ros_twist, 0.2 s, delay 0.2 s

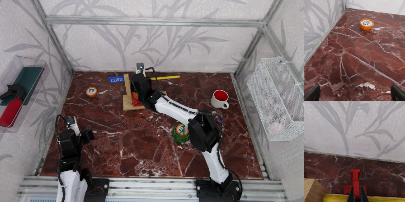R 497 82 232, 93 21 -31, 20 -98 -6, 7. L 241 368 123, 84 25 -47, 28 -96 0, 96. Camera -146 6 945, 57 0 -82, 2 -100 1

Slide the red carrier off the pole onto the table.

right_twist: {linear: {x: 0.018, y: -0.112, z: 0.000}, angular: {x: 0.01, y: 0.00, z: 0.02}}
right_gripper: {position: 0.000}
left_twist: {linear: {x: 0.000, y: -0.001, z: 0.002}, angular: {x: 0.00, y: 0.00, z: 0.00}}
left_gripper: {position: 0.096}
